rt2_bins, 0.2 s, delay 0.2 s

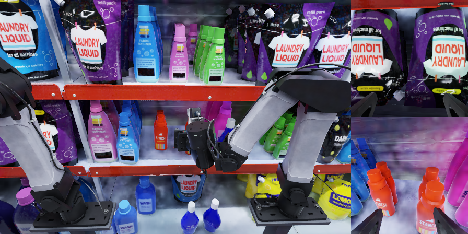R 231 -23 147, 97 19 -13, 18 -98 -5, 74. L 110 588 225, 83 -1 -56, 2 100 0, 92. Camera -326 40 519, 87 -3 -49, -3 -100 1

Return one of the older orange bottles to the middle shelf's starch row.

0 128 126 129 128 128 127 50 128 128 128 128 128 128 0
